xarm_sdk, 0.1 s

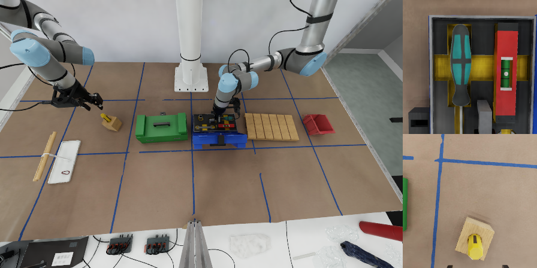R 412 -502 202, 0 1 -100, 7 -100 -1, 59. L 435 147 92, 4 -3 -100, 100 -1 4, 13. Camera 856 -3 807, -42 7 -91, 6 100 5
right.set_servo_cartesian([412.2, -502.1, 202.0, -179.6, 0.2, 3.8])
right.set_gripper_position(569)
left.set_servo_cartesian([435.4, 146.6, 92.1, 177.9, 1.9, 89.6])
left.set_gripper_position(128)

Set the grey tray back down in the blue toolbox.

right.set_servo_cartesian([412.2, -502.0, 202.0, -179.6, 0.2, 3.8])
right.set_gripper_position(561)
left.set_servo_cartesian([435.2, 146.4, 88.1, 177.9, 1.8, 89.6])
left.set_gripper_position(3)
